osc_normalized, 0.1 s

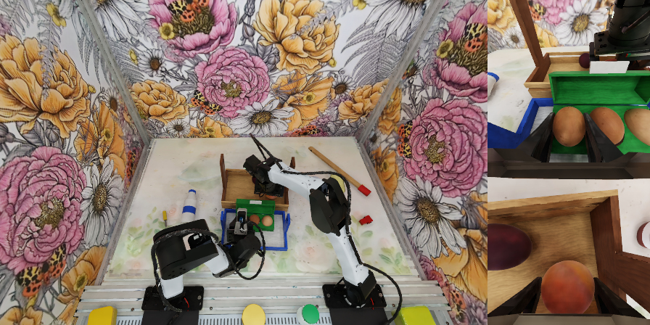R 396 -57 39, 26 -23 -94, -25 -95 17, 75. L 263 71 53, 96 -7 -28, -7 -100 0, 40. Camera -126 71 889, 63 -1 -78, -1 -100 0

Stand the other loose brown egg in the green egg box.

[0.000, 0.000, 0.000, -0.006, 0.006, 0.003, -0.50, -0.001, 0.002, 0.001, 0.000, 0.000, 0.000, -0.14]
